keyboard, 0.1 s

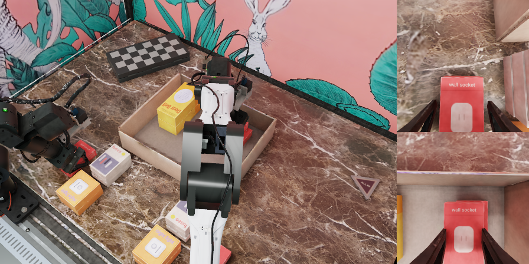R 83 758 658, 26 90 35, 82 -1 -58, 52. L -327 791 590, 30 87 39, 80 0 -61, 76. Camera 813, 0 76 65, 100 0 0

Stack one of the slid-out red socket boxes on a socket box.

R> r2 x7 L> r2
